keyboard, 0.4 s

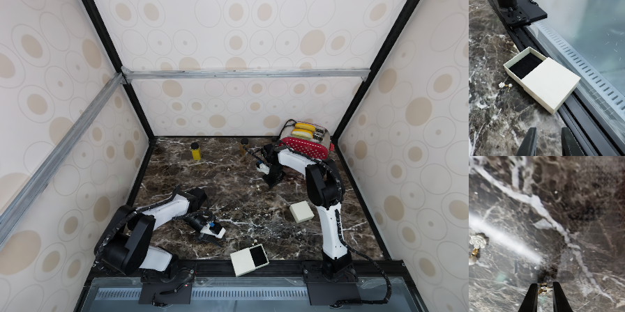R 189 850 520, 1 100 -2, 78 0 62, 16. L -55 775 226, 73 53 -44, -52 0 -86, 25. Camera 870, 0 76 64, 100 0 0

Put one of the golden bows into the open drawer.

R> a27 r31 s99 x7 L> x1
